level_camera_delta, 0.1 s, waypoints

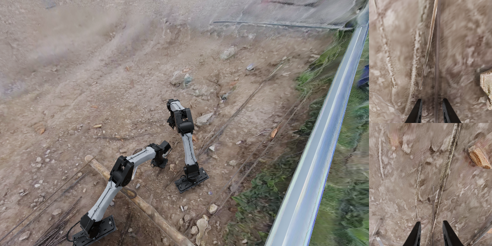R -68 1071 895, 0 100 -1, 94 -1 -35, 30. L -165 1174 631, 2 100 9, 94 1 -35, 28. Camera 1188, 0 75 66, 100 0 0

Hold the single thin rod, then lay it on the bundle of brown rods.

R500500500500500500499 L500502495497499501472
